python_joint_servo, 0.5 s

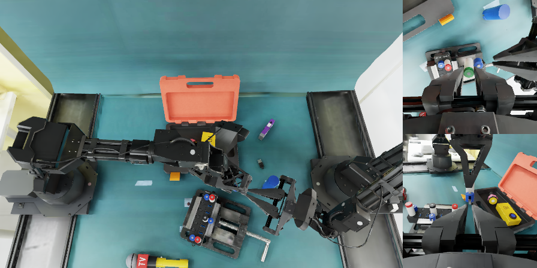R joints 43 -6 58 77 -70 -43, -60 -128 182, 42 89 -15, 90 -41 12, 6. L joints -3 22 -22 0 72 -69, -35 -65 201, -3 -30 -95, -42 -86 28, 16. Camera -202 -7 873, 42 1 -91, 0 -100 -2
right.servo_j([0.752, -0.099, 1.019, 1.346, -1.224, -0.752])
right.gripper.move(0.006)
left.servo_j([-0.058, 0.386, -0.386, -0.008, 1.256, -1.200])
left.gripper.move(0.016)

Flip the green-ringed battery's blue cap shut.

right.servo_j([0.743, -0.090, 1.004, 1.347, -1.229, -0.744])
left.servo_j([-0.054, 0.386, -0.377, -0.009, 1.249, -1.193])
left.gripper.move(0.000)
